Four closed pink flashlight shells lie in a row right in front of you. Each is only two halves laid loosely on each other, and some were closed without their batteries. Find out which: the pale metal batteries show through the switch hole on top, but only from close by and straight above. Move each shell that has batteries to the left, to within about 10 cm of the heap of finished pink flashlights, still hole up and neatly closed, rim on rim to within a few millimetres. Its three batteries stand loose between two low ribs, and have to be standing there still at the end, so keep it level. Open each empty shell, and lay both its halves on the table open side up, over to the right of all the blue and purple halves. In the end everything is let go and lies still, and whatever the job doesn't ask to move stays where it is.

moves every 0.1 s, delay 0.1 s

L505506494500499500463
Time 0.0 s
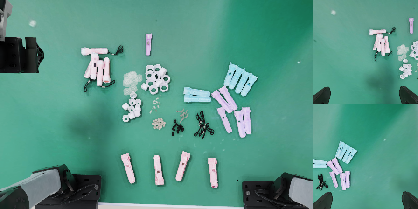C572 R600625315500587548600502498092 L424627318505588548600497495092

L511512488499499500463
L518516480500497500483
L521515476502496500500
L522516474502494500500
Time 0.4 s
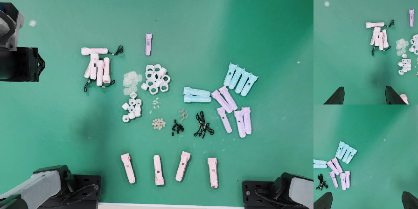C572 R600625315500587548600502498092 L430634312506590544600496494056

L521517475501493500500
L520519476501492500500
L518520476501491500500
L518519476501491500500
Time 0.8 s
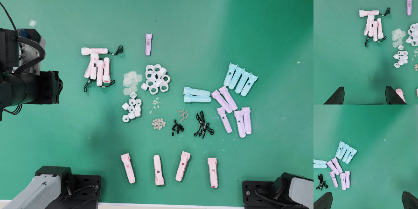C572 R600625315499587548600502498092 L437641304505591542600496495056

L518519477501490500500
L517519478502490500500
L516520478502488500500
L516520478502488499500
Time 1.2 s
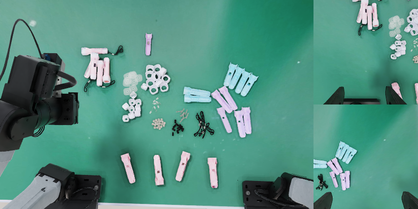C572 R600625315500587548600502498092 L445649294503592539600498496056

L516520478502487499500
L515521478502487499500
L515521478502486499500
L515521479502486498500
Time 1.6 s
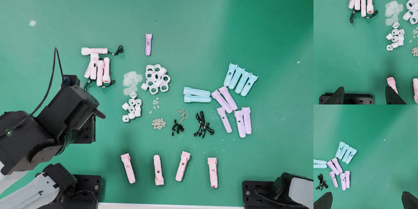C572 R600625315500587548600502498092 L453658285501593537600500499056

L516521479503486498500
L517522479502486498500
L518522479502486498500
L518522479502486498500
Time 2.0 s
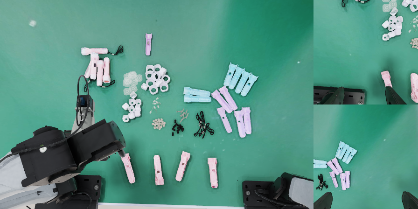C572 R600625315500587548600502498092 L460665276499593537600500503056

L520523479502487498500
L522522480502487496500
L522523479501488496500
L522523478501489496500
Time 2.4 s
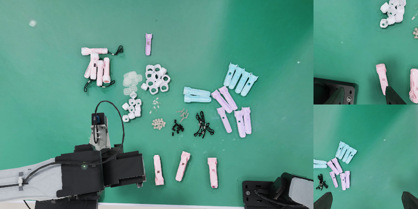C572 R600625315500587548600502498092 L468674267494593536599502510056

L521524476500490497500
L514517483500491497500
L512516485499492497500
L512515485499493497500
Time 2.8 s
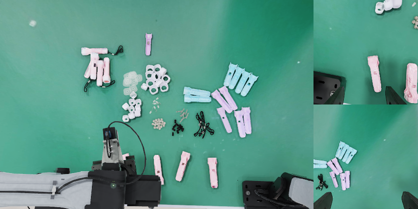C572 R600625315500587548600502498092 L473680262493593536599501515056

L512516484499495499500
L507512488499496499500
L506510490499496499500
L506510491499497498500
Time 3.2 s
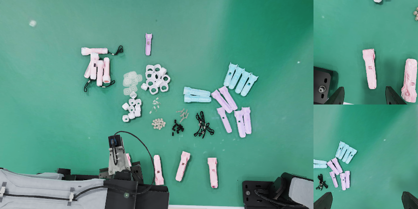C572 R600625315500588548600502498092 L476685258492593535598501519056

L507510491
L505509492
L504508492499498500500
L503509493
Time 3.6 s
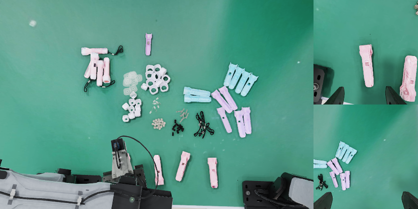C572 R600625315500588548600502498092 L478687256493594535598500520056

L503510494
L503509495
L501507496
L501504497
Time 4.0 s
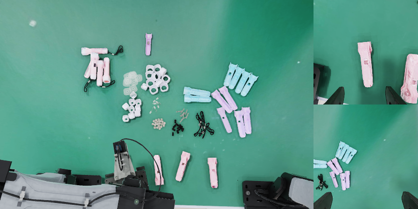C572 R600625315500588548600502498092 L479689255492594534598501521056

L500503497
L500503497
L501502497
L501502497
L501502498
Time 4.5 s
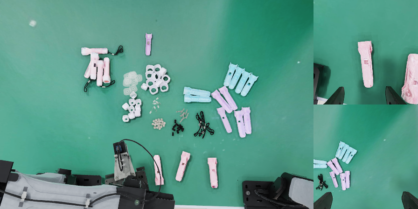C572 R600625315500588548600502498092 L479690255492594534598500521056

hold
hold
hold
hold
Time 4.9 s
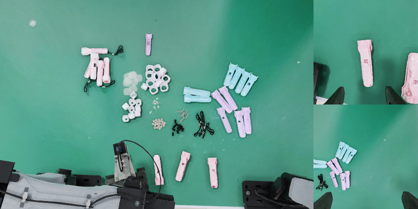C572 R600625315500588548600502498092 L479690254492594534598500522056

L498505507500498500500
L497510515500496500500
L495513519500496500500
L495513520500497501500
L495511517500499502500
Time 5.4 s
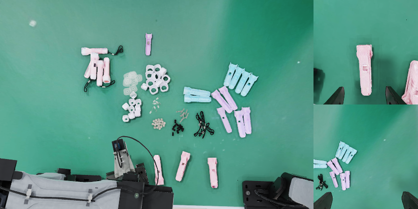C572 R600625315500588548600502498092 L479694258493594533596498527056

L497507512
L497506510500500502500
L498506509
L497507509
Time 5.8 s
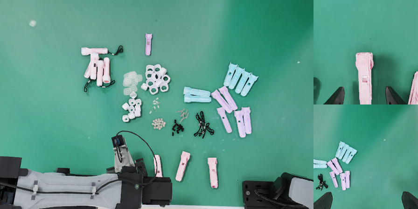C572 R600625315500588548600502498092 L478697261492594532596499529056

L497507508501499501500
L498505507
L498505506
L499506505
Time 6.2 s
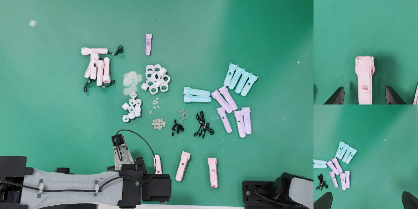C572 R600625315500588548600502498092 L478700261491594532596499529056

L498504505
L498502505
L499500505
L500499505
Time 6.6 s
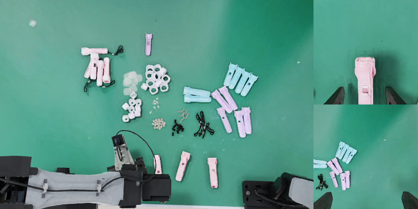C572 R600625315500588548600502498092 L478701261491594532596499529056

L499499505
L499499505
L500499505
L500499504
L500499503
L500499502
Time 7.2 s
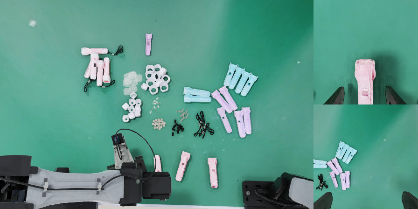C572 R600625315500588548600502498092 L478701262490594532595500530056

hold
hold
hold
hold
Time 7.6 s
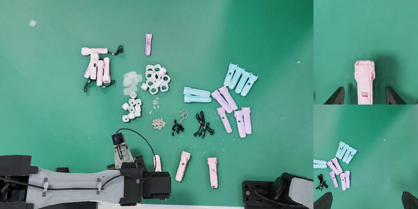C572 R600625315500588548600502498092 L478701263490594533596500529056

hold
L501500500500499500460
L501500500500499500460
L501500500500499500476
L501500500500499500491
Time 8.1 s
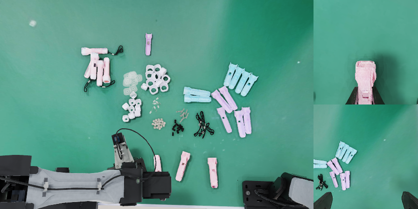C572 R600625315500588548600502498092 L477701263490594533596500529018

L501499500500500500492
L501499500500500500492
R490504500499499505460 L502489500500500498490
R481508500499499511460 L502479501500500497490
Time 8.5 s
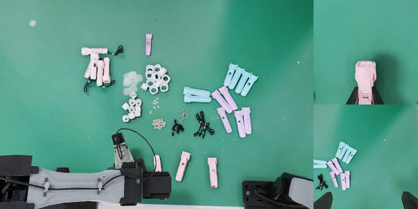C572 R600625315499588548600502498071 L477701263490594533596500529018

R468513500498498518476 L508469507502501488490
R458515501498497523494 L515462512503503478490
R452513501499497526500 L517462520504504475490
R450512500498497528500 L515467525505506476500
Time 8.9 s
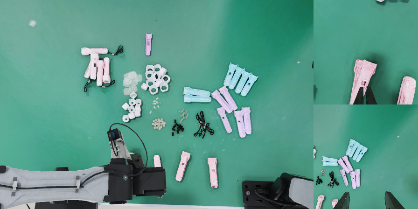C572 R592630316486588545599516500048 L480692265503594534594486531005

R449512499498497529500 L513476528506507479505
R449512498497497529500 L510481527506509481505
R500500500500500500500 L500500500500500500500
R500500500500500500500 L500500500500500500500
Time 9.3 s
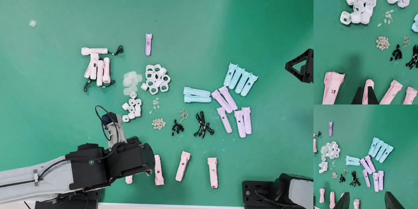C572 R580636317465583543592538502048 L485683275528587541587459529009

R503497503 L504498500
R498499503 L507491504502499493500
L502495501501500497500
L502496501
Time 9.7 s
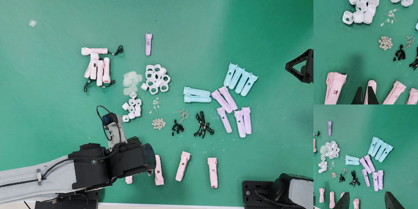C572 R581636317466584543593537502048 L485684275525588540587461529009

L502496501
L500500493500504502540
L497504485500508506540
L495509476499512512524
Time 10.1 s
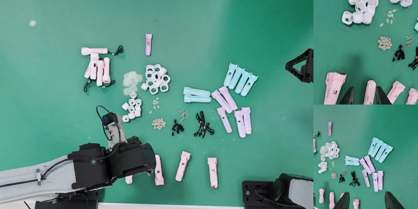C572 R581636317466583544593537502048 L485684275525588540588462528039

L494513471499515516507
L494514471499514517500
L497509475500513514500
L500505479500510510500
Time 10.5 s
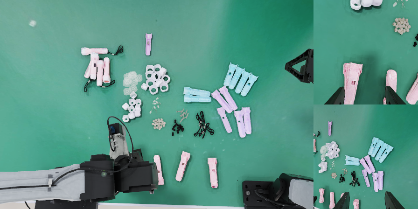C572 R581636317466583543593537502048 L481689266515592536597479514055

L501504483500508508500
L500503485500506507500
L500503487500505506500
L500502489500505505500
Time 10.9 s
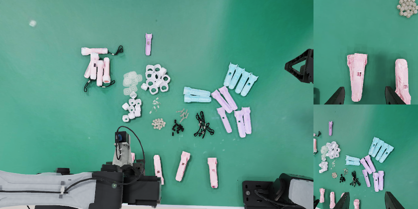C572 R581636317466583543593537502048 L481691261509593534599489505055

L500501490499504504500
L500501490499504505500
L500502489499504505500
L501502489499504504500
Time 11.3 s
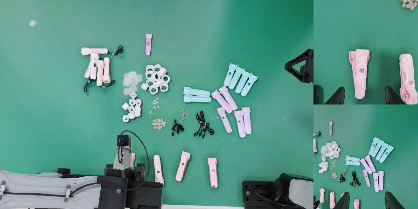C572 R581636317466583544593537502048 L480692259506594534600493502055

L501501491499503503500
L501499493
L501499494
L501499494
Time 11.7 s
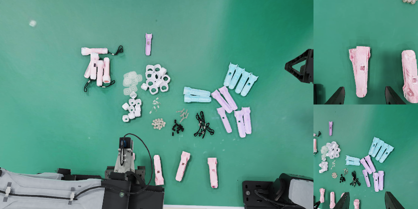C572 R581636317466583544593537502048 L480693258504594534600496499055

L501499494
L501499495
L501499496
L501500497
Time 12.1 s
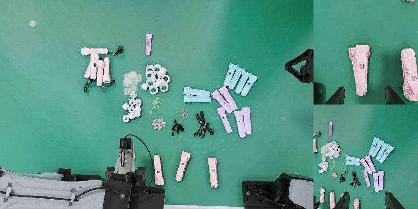C572 R581636317466583544593537502048 L480692258504594534600496498055

L500501497
L500501498
hold
hold
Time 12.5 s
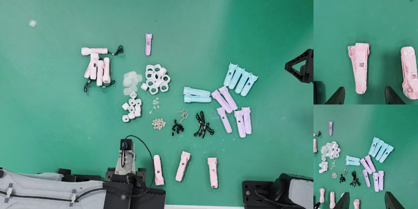C572 R581636317466583544593537502048 L480692257504594534600496498055

hold
L498505499498501500500
L497511499496501501500
L494516499495502502500
L491519500494503503500
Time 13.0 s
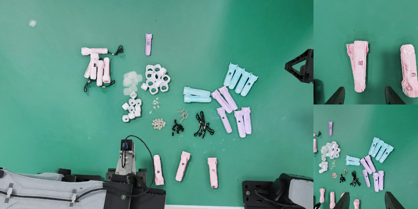C572 R581636317466583544593537502048 L481693256505595531600495498055

L489519502495503505500
L490514502496503504500
L492513501497503504500
L492513502497502503500
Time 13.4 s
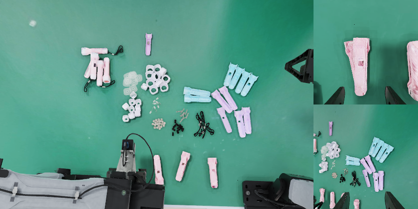C572 R581636317466583544593537502048 L480697255504596526600497497055

L492514503497502503500
L491514503497502504500
L492513502497502504500
L492511502498502503500
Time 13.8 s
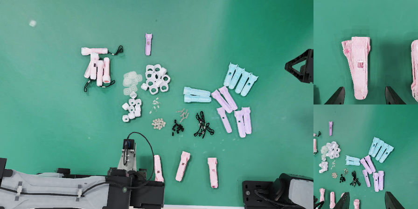C572 R581636317466583544593537502048 L480699255504597524600497495055

L492509503499501503500
L492507503
L493506503
L493506503
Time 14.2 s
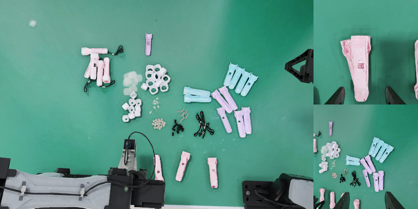C572 R581636317466583544593537502048 L480700255503597522600498495055

L493506503
L494505503
L497503502
L499501501
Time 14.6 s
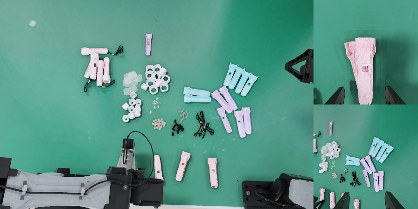C572 R581636317466583544593537502048 L478701256501597522600500495055

hold
hold
L499501500
hold
L500501500500500499460
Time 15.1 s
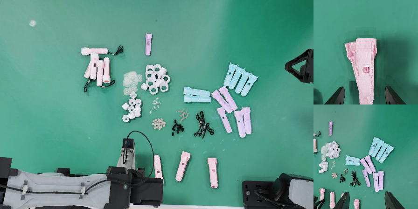C572 R581636317466583544593537502048 L478701256501597522600500494055

L501500500500500499460
L500500500500500500476
L500499500500500500492
L500499500500500500492
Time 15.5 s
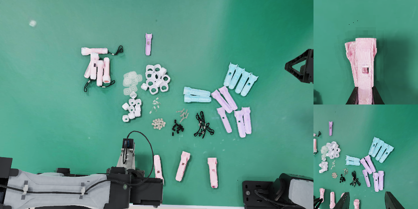C572 R581636317466583544593537502048 L478702256501597522600500494018

L500499500500500500492
R492503502499499505500 L501488501500500498490
R483506504499499510500 L501478501500500496490
R470510506498498516500 L508466507500499487490
